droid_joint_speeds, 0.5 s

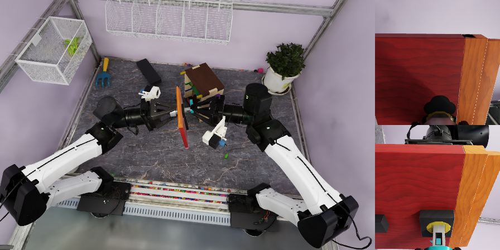R joints 31 61 57 -11 -54 -104, 202 -32 359, 10 99 -14, -3 14 99, 21. L joints -32 54 34 31 47 -98, 193 39 350, 18 -97 14, -2 14 99, 28. Camera -160 -30 888, 50 3 -87, 10 -100 2

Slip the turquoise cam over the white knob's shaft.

[0.05, 0.03, 0.03, 0.00, 0.04, 0.05, 1.00, 0.00, 0.00, 0.00, 0.00, 0.01, 0.00, 1.00]
